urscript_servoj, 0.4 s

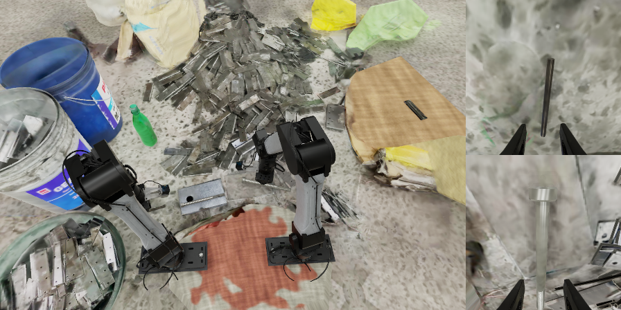R joints 13 118 54 -26 0 -63, 298 -130 62, 0 -1 -100, 97 -24 0, 41. L joints 35 113 40 -17 1 107, 211 346 52, 2 -1 -100, -95 -31 -2, 38. Camera -119 21 959, 51 -3 -86, -6 -100 0
servoj([0.2332, 2.0647, 0.9447, -0.4545, 0.0080, -1.0968]) # right
rq_move(144) # right
servoj([0.6176, 1.9641, 0.7059, -0.2994, 0.0198, 1.8692]) # left
rq_move(154) # left

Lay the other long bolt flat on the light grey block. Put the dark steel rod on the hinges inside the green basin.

servoj([0.2212, 2.1109, 0.9180, -0.3927, 0.0068, -1.0821]) # right
servoj([0.6124, 2.0156, 0.6875, -0.2525, -0.0033, 1.9290]) # left
rq_move(156) # left
